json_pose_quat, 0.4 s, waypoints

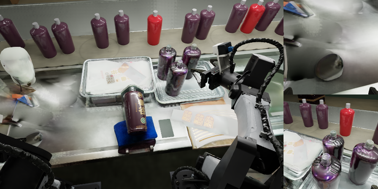R 326 -282 250, 88 41 -26, 42 -91 -1, 92. L 188 408 126, 69 -15 -70, -21 -98 1, 87. Camera -113 4 711, 59 -8 -80, -13 -99 1
{"right": {"position": [0.326, -0.282, 0.250], "rotation": [0.133, -0.775, -0.168, -0.594], "gripper": 0.092}, "left": {"position": [0.188, 0.408, 0.126], "rotation": [0.045, 0.918, -0.096, 0.383], "gripper": 0.087}}

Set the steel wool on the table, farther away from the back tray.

{"right": {"rotation": [0.132, -0.775, -0.168, -0.594], "gripper": 0.093}, "left": {"position": [0.190, 0.409, 0.128], "rotation": [0.042, 0.916, -0.099, 0.387], "gripper": 0.088}}
